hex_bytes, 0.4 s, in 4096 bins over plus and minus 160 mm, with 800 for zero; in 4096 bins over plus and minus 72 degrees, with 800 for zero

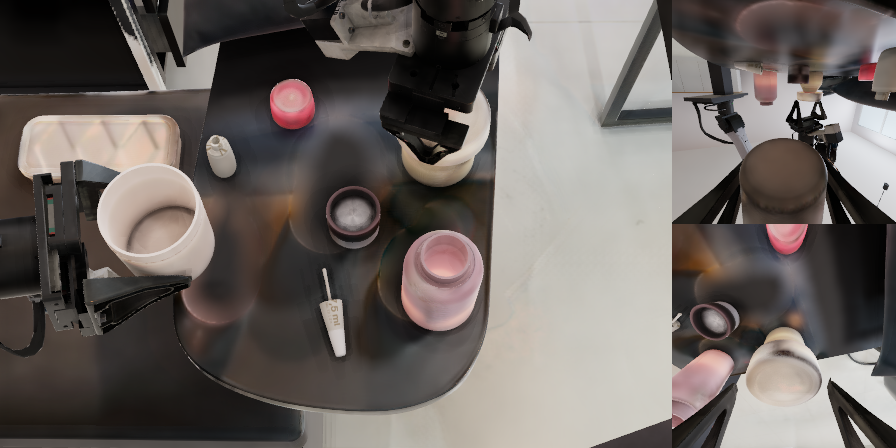R 60 628 388, 1 100 -1, 35 0 94, 90. L -154 606 264, 96 17 20, -21 2 98, 70. Camera 1328, -4 91 41, 100 5 0

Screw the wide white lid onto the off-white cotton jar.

83D8347D87E08217F8000800800800800800800AE2
